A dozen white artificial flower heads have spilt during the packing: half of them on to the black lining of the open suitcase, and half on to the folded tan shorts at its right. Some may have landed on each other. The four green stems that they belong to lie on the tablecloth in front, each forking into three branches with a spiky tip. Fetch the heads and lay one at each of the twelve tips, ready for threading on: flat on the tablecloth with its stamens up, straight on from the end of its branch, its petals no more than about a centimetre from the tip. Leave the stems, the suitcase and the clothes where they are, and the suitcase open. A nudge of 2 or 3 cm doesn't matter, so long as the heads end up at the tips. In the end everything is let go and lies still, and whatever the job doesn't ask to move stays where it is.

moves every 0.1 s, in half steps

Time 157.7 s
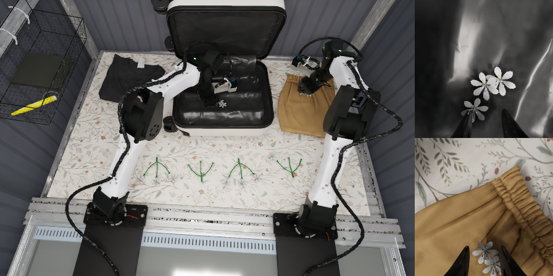C562 R601702420482593532574491567034 L511704402526595516531508405034

R512500493 L494484531512496501500
R510502493 L496484528512496501500
R506502496 L498486526510496501500
R502502496 L500486524510498501500
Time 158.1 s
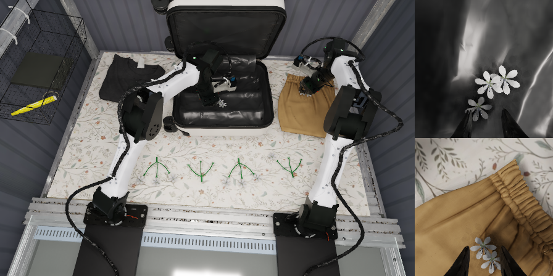C562 R603702419482593531574492566034 L510704403525595517532509406034

L500486524510498499500
L498488522510498501500
L497490520510498501500
L497490520510498501500
L497490520508498499500
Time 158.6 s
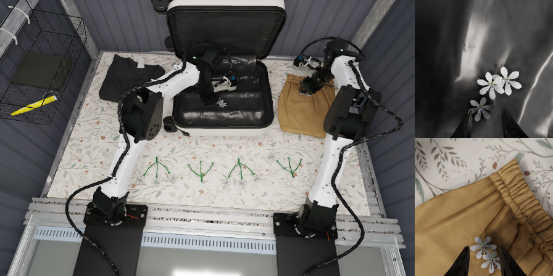C562 R603702419483594531574492566034 L510703403525595518532510406034

L497490518508498499500
L497490518508498501500
L497490518508498501500
L497490518508498501500
L497490518508498501500
L497490518508498501500
L499490518508498499500
